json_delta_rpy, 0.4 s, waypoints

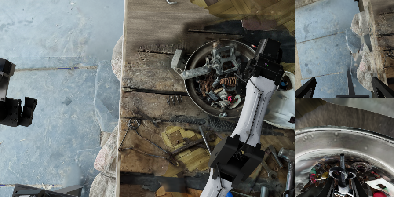R 510 -338 59, 14 -3 -99, -99 -1 -14, 31. L 279 277 308, 46 1 -89, -1 -100 -2, 95. Camera 186 -79 1068, 20 4 -98, 19 -98 0

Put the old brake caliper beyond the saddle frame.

{"right": {"position": {"x": -8.2, "y": 2.0, "z": 55.3}, "rotation": {"roll": 0.0, "pitch": -0.1, "yaw": 0.0}, "grip": 0.00}}
